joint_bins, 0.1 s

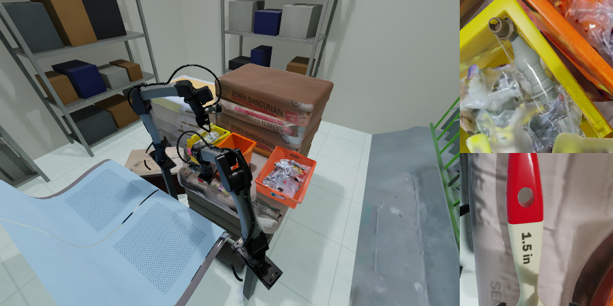R joints 81 120 93 -55 11 -30, 100 19 44, 20 10 -97, 91 34 23, 38. L joints -41 81 88 -74 -2 -9, 235 198 235, 30 -23 -93, -54 -84 3, 75. Camera -290 -566 841, 50 56 -66, 74 -67 0

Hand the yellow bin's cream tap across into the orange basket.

127 125 135 118 127 128 107 129 124 122 137 134 132 92
